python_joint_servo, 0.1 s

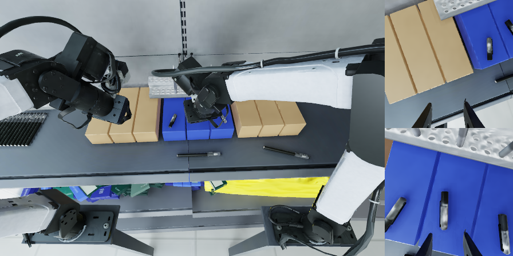R joints 49 105 75 -37 17 31, 314 -17 87, 47 11 -88, 26 -97 1, 36. L joints -27 66 56 -52 -4 -8, 255 197 161, 45 -15 -88, -31 -95 0, 36. Camera -84 0 557, 59 0 -80, 1 -100 0
right.servo_j([0.863, 1.838, 1.314, -0.640, 0.297, 0.538])
right.gripper.move(0.036)
left.servo_j([-0.467, 1.154, 0.976, -0.906, -0.066, -0.132])
left.gripper.move(0.036)

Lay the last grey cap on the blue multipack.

right.servo_j([0.872, 1.727, 1.285, -0.707, 0.301, 0.557])
